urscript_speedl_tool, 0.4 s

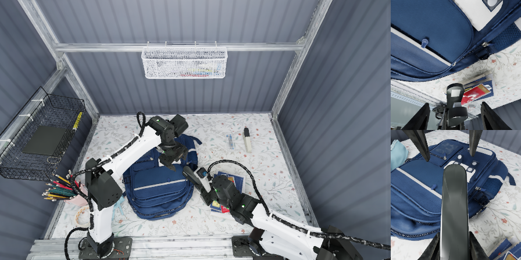R 7 762 327, -61 52 59, 69 0 72, 29. L -82 723 399, 22 97 -8, 62 -8 78, 62. Camera 903, -1 78 63, 100 1 0

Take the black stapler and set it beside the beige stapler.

speedl(in_tool([-0.009, 0.144, -0.065, 0.00, 0.02, 0.03]), a=5) # right
rq_move(255) # right
speedl(in_tool([0.089, -0.030, -0.011, 0.02, 0.02, -0.23]), a=5) # left
rq_move(84) # left
